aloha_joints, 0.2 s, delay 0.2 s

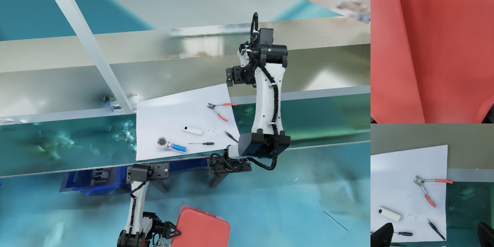R joints -12 76 98 -85 -7 -11, 270 -237 980, 47 2 -88, 2 -100 -1, 94. L joints 168 197 77 62 -81 35, -280 88 387, -28 -95 -13, 9 11 -99, 94. Camera -192 24 1510, 47 -3 -88, -10 -100 -2
[2.940, 3.447, 1.343, 1.081, -1.418, 0.609, 1.00, -0.207, 1.327, 1.708, -1.476, -0.116, -0.192, 1.00]

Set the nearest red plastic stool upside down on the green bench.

[2.956, 3.479, 1.365, 1.345, -1.389, 0.816, 0.46, -0.207, 1.327, 1.708, -1.476, -0.116, -0.192, 1.00]
